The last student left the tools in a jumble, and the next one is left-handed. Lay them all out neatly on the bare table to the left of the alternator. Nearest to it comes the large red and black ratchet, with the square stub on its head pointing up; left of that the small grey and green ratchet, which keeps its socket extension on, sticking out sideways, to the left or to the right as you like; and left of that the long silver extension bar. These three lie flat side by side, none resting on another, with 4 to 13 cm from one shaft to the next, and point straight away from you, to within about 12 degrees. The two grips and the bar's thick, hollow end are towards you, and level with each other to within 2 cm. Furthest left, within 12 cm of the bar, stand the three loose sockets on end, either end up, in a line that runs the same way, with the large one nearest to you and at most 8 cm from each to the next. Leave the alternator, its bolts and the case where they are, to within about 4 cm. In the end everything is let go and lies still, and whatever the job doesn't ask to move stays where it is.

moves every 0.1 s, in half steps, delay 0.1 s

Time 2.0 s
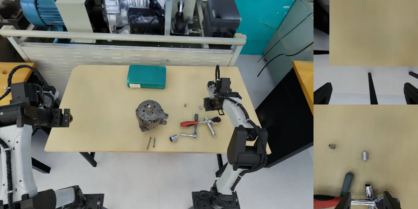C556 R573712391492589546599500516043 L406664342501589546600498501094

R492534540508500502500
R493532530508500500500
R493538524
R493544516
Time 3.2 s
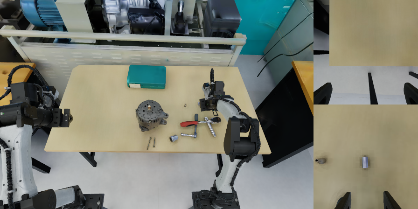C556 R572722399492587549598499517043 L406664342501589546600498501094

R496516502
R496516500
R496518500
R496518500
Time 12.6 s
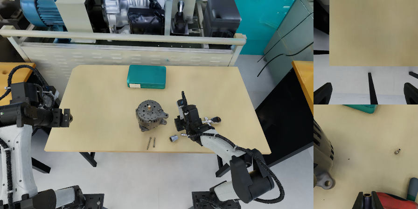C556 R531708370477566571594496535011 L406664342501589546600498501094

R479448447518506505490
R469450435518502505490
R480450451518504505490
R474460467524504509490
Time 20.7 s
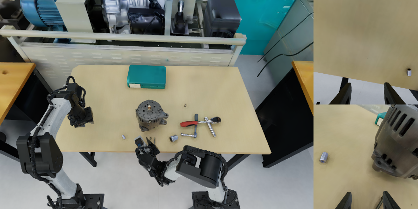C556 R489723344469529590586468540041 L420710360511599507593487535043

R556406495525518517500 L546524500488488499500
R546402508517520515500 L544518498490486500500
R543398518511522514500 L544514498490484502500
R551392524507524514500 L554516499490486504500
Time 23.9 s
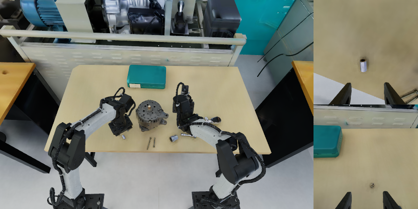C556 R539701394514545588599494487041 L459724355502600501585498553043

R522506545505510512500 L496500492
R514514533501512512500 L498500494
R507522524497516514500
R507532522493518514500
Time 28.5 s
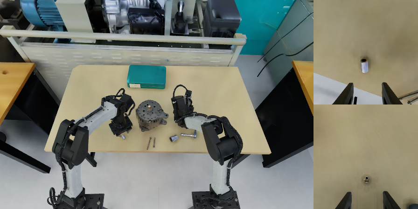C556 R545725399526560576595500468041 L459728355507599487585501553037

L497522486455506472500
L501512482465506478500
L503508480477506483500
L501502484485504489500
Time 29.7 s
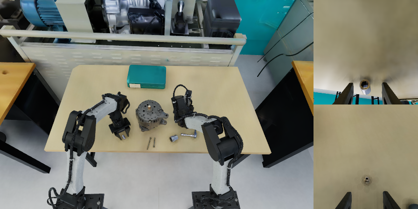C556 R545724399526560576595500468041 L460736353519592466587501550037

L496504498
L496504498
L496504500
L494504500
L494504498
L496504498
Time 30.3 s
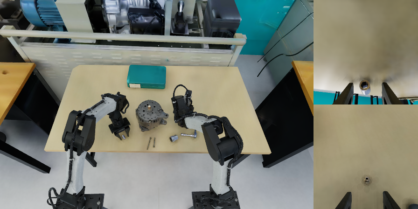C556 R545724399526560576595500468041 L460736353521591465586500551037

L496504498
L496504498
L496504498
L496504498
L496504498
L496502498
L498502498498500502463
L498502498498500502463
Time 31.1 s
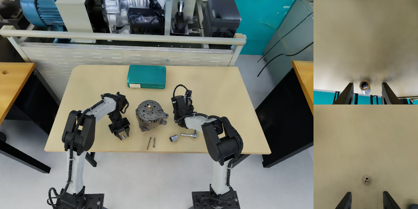C556 R545724399526560576595500468041 L459736353521591464586500551014

L500502502502500500487
L498500504502502502490
L498500504502502502490
L498500504502502502490
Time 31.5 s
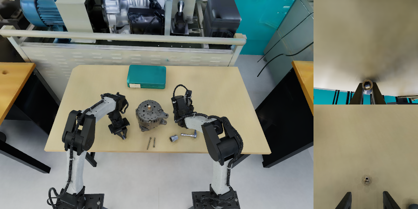C556 R545724399526560576595500468041 L459736353522590463586500551011

L498476504
L498450504
L474432507510498506490
L450418506516496509490
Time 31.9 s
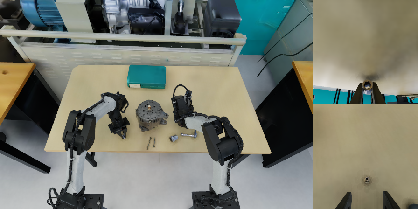C556 R545724399526560576595500468041 L459735354521591463586501550011

L422434504525494515490
L410442502531494519490
L406460504535496522490
L441470517533500514490
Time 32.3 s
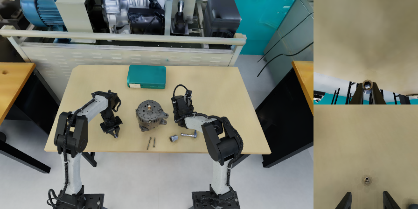C556 R545724399526560576595500468041 L445731352514594468584506554011

L441480523539498518490
L433482525543498520490
L431480521543496520490
L429474533551494526490
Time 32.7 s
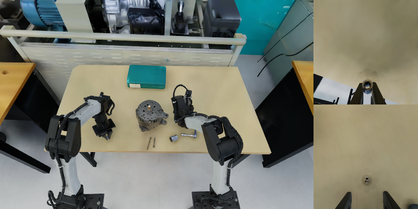C556 R545724399526560576595500468041 L436733350506597475583509555011

L432474541556494531490
L448470548560496535490
L461462562564494535490
L481454573568492535490
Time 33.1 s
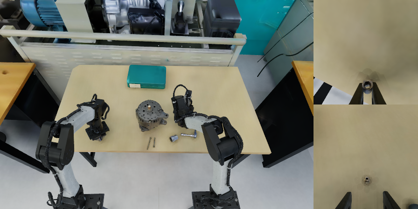C556 R545724399526560576595500468041 L425735351490599492581513557011

L498448576570490535490
L501446574570490535490
L493446568572488533490
L477448561572484533490
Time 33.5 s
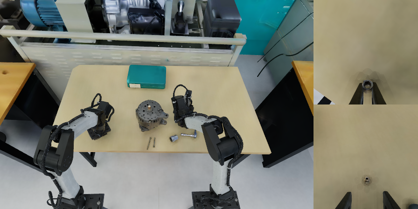C556 R545724399526560576595500468041 L424734356472595512579515560011

L467446560574484533490
L467442562574486533490
L469440564576488532490
L475436565576488530490
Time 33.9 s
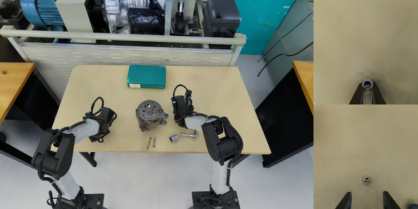C556 R545724399526560576595500468041 L418735358455584529574517565011

L479432563576490530490
L485428559573490527490
L489424555571490527490
L494424550567490523490
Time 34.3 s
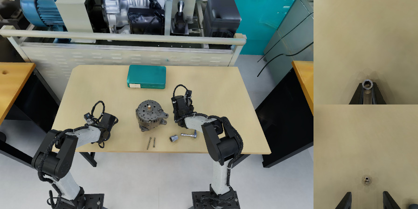C556 R545724399526560576595500468041 L414734361444571543571514569011

L498428544561492521490
L498436534555492517490
L499446526549492516490
L501464522543492512490
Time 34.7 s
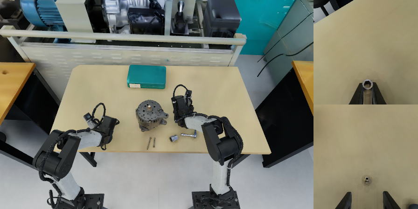C556 R545724399526560576595500468041 L412730365435554554568509573011

L505478520539494510490
L507488518532496504490
L509486518530496503490
L511476520528496499490
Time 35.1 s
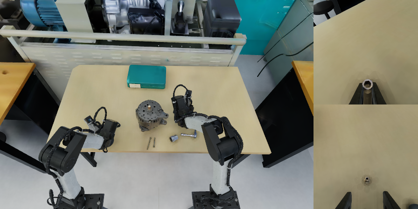C556 R545724399526560576595500468041 L411734365432548555566509574011

L511474520528498499490
L513478517526498499490
L513482513524498499490
L513488511520500497490
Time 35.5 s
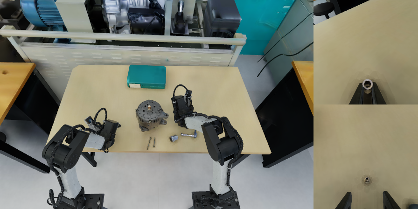C556 R545724399526560576595500468041 L411734366430545556565506576011

L512494509516502495490
L512494507514502495490
L514494505512502495490
L514494503510504496490
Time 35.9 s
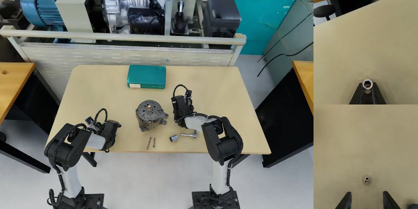C556 R545724399526560576595500468041 L411734367430542557564504577011

L514494501510504496490
L514494501508504496490
L514494501508504496490
L514494501506504496490
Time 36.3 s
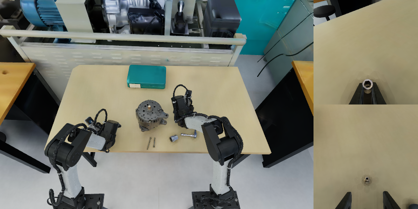C556 R545724399526560576595500468041 L411734367430542558564502576011

L512494501506504496490
L508496504504502496490
L504496504
L504496504
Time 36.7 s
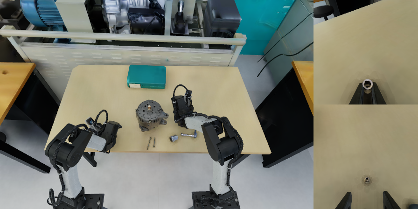C556 R545724399526560576595500468041 L412734367431541559565501576011

L502496504
L502496504
L502496504
L502496504
L502496504
L502496502
L502496502
L500496502
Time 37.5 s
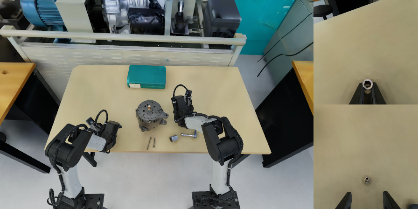C556 R545724399526560576595500468041 L412734367432542560566500575011

L498496500
L498496500
L498496500
L498496500
L498496500
L498496500
L498496500
R505514512502500500494 L498496500502498502516
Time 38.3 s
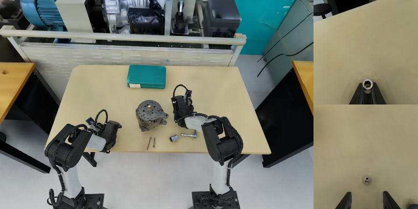C556 R545724399526560576595500468041 L413734367432542560566500575011

R507530522502500498494 L498496500502498502516
R507544532 L510478492502498502513
R512562533 L519462483
R511556529496498496500 L519460485
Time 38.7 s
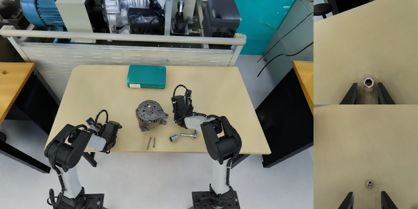C556 R545727402525559577595502468036 L414733366433544560567501574026

R507536528 L515456487504496502500
R501518526 L507462486504494504500
R501516524 L505464484504494506500
R503522522 L505464486504494506500
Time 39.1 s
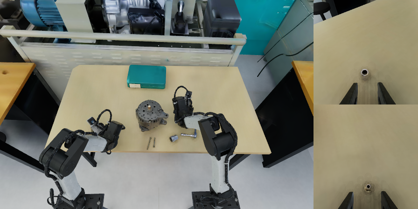C556 R546730404525558578595503468036 L418729363434545561568499574026

R505526518496498494500 L504466490504494506500
R505526518496498494500 L502466492506494506500
R505526516496498494500 L500468492506494506500
R507524516496498496500 L500468494506494506500
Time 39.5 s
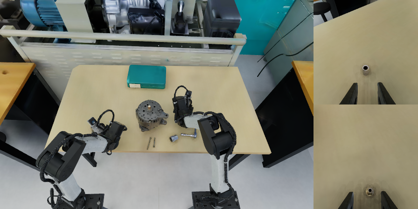C556 R546731405525558578595502468036 L419726361434545560568500574026

R507526516496498496500 L502468496506494506500
R507524514496498496500 L500470498508494506500
R505522514496498494500 L496476500508494508500
R503522512496498494500 L494480500506494508500
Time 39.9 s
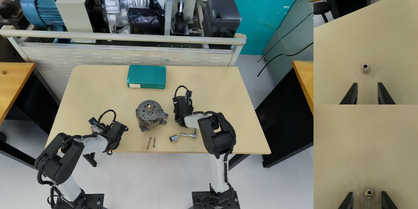C556 R546731405524558577595503468036 L421725361434545560567499574026

R503522512496498494500 L494480502506496508500
R504522510496498494500 L494480504508496506500
R504520508496500496500 L496480506508496506500
R504510504 L496482506506496506500
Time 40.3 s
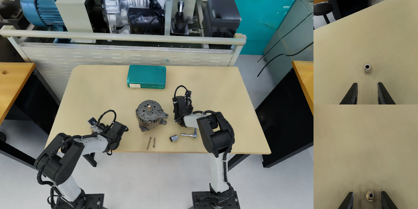C556 R547734406525559577595501469036 L420724360433544559566500575026

R500500504 L498486504506498504500
L498492502
hold
hold
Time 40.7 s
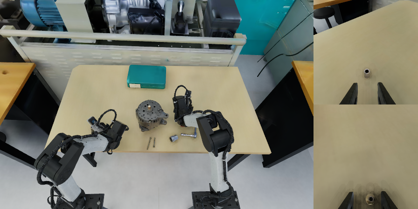C556 R547734407525559577595501469036 L420722361431541560565499576026

hold
L500504498
L500504498
L500504498
L500504498
L500504498
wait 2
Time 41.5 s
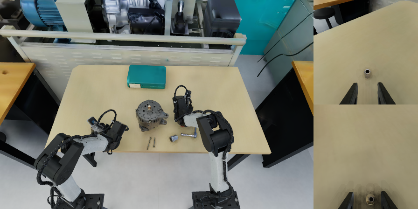C556 R547734407525559577595501469036 L419722361431541560565499576026

hold
hold
hold
R502502498500500500464 L498496502494504498534
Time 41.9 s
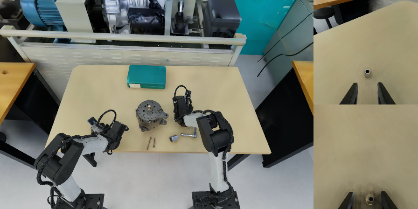C556 R547734407525559577595500469036 L420722361431541560565499576026

R500502498500500500464 L492490502490506496534
R500476500500500500486 L488484503486512495516
R500450500500500500490 L484484503482514495500
R490424508500496500490 L478490503476516495500
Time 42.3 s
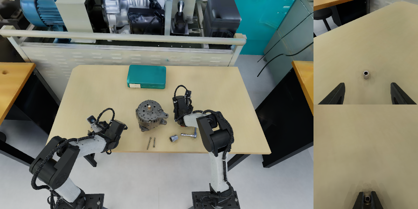C556 R547734407525560576595499469011 L419718361434543562569500573060

R481400519504492502490 L478492505476518495500
R473386525508490504490 L482498505474518495500
R460390534508484506490 L482500503476518495500
R450404534504478504490 L484502503474518495500
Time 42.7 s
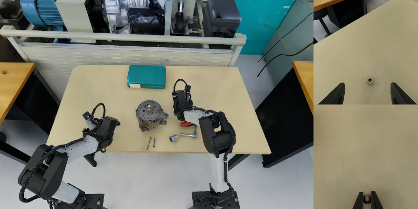C556 R544723411523559577596501470011 L416714362439549563573503568060

R440414537502474504490 L484500501474520495500
R451436526502478502490 L488504499478516495500
R445446521500476502490 L490502500480516495500
R435456517498472500490 L488502501478518493500
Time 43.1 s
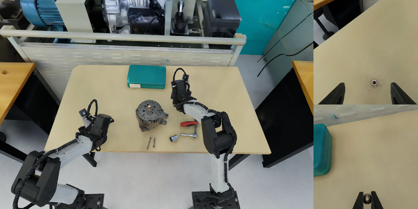C556 R539711418516557581598504478011 L413713362444554563577507563060

R421452524498468500490 L484496501478518493500
R433468519498474500490 L488494503484516493500
R428478511496472498490 L492492504484518493500
R424484506494472496490 L492490506484520493500
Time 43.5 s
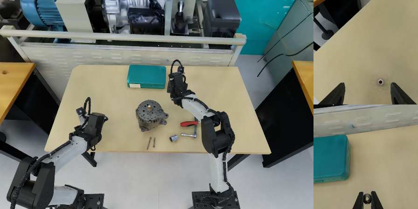C556 R530702423506555583599506489011 L410712361448559562581511557060

R410474508496468496490 L488486507484520491500
R424476504498474498490 L492484510488516493500
R422480494500474498490 L495480512488518491500
R417486488498474498490 L494480510488520491500
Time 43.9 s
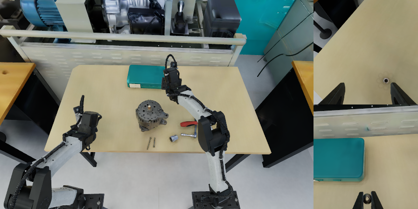C556 R521697425498555583600506499011 L408711361452564560584513552060

R405484486498472496490 L488478507486520491500
R419488488500476498490 L494480508490518490500
R417490482500476498490 L494480508490518490500
R415496478500478496490 L494480506488520491500
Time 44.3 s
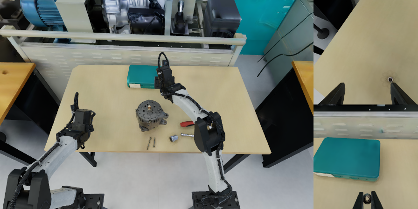C556 R508693423489555583599506510011 L405709360458569559588515545060

R405492476502476496490 L488476505488520491500
R419494478502480498490 L494476506492518490500
R419498474502480498490 L496476506492520490500
R419500474502480498490 L494478504490522490500
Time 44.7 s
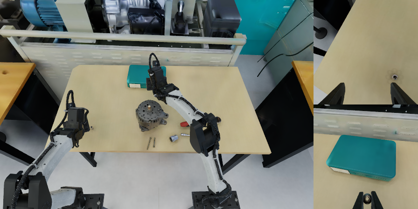C556 R496692420482554582598505519011 L402708360462573557591516539060

R409500472502480498490 L490474502489522488500
R421500476502482498490 L494476504494518490500
R417502474504482498490 L498476504494520490500
R417502474504482498490 L496476502492522490500
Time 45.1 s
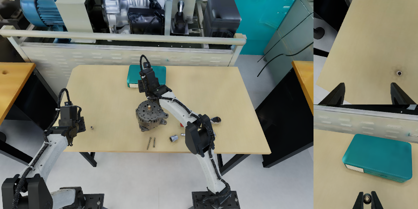C556 R485691416476554581596504526011 L400706359467577555593517532060

R409502474506480500490 L490472500491522488500
R425502478506482500490 L494474504494520490500
R421504478506482500490 L498476502493522488500
R415502480508482502490 L498476500491522488500
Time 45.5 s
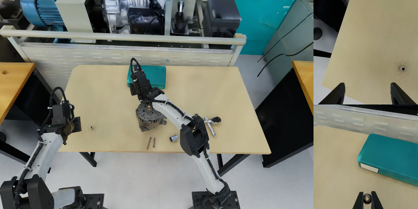C556 R474692413470552580594503533011 L397704358472580553596517524060

R403498481512478503490 L492474498491522488500
R419504478508480502490 L496476502493520488500
R417504476510480504490 L498482500491522488500
R413500476510480506490 L498486498491522488500
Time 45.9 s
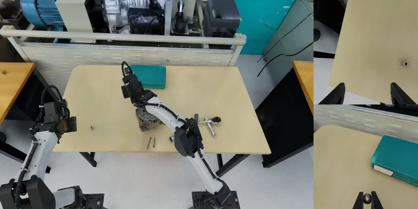C556 R464693411465550579592502539011 L394701356476582552597517519060

R403498475512478507490 L492484496489524486500
R417496476512480507490 L496490500491520486500
R416504466510478506490 L496490500489522486500
R416504464510478508490 L498494498487522487500
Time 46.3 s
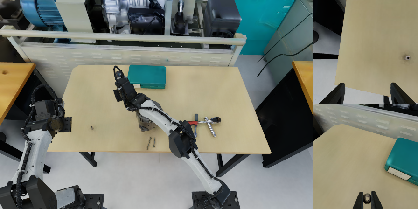C556 R452696407458549577588502547011 L391698355481584550598516510060

R406504460512478509490 L492494496487524485500
R420500466510480508490 L498496498491520486500
R422504458508480508490 L498496498491522484500
R424506452506482506490 L498494496489522484500
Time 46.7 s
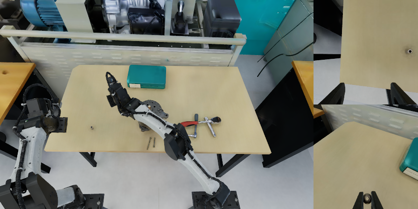C556 R442700401452547574584501554011 L388697353486587547599515502060

R421512444506482506490 L490490496489524482500
R432508453506484506490 L496492498491520484500
R435518445504484504490 L500496494491522482500
R437520443502484504490 L500496492489522482500
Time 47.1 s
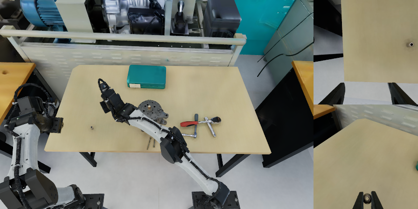C556 R434703393448548571581501559011 L385695351490589544599514494060

R435524437502484504490 L494492492489522482500
R444524449500486504490 L498494496491520482500
R445536441498486500490 L500496492491520482500
R447544436498486500490 L497498488491522480500
